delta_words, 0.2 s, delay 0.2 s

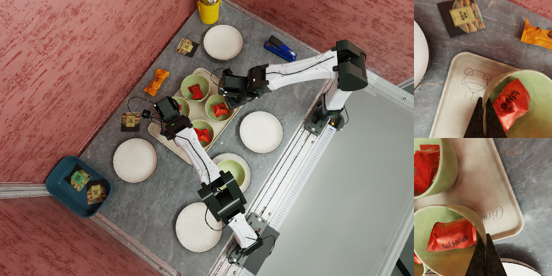R 100 869 329, -23 97 11, 88 15 46, 6. L -153 864 236, -31 91 29, 35 -17 92, 8. Camera 930, 0 98 20, 100 0 0

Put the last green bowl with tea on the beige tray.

R right 4 down 8 away 1 cw 1 tipright 1 close 6 L left 9 down 14 near 4 tipnear 1 ccw 2 tipleft 1 close 8
